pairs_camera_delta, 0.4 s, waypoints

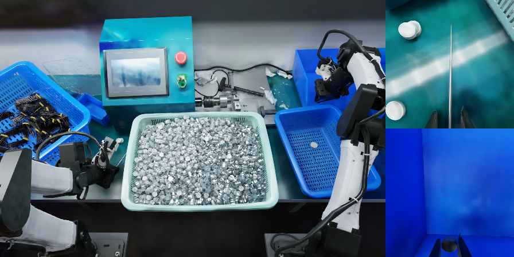R 472 -109 915, -1 37 93, 100 -4 3, 15. L -269 135 832, 27 -1 96, 90 35 -25, 23. Camera 779, -2 -54 -84

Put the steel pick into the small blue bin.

R: position x=+1 y=-1 z=+1 rotation rx=+0.2 ry=+0.7 rz=+0.0 grip=-3 | L: position x=+0 y=+5 z=+1 rotation rx=-1.0 ry=+0.3 rz=+0.2 grip=+1
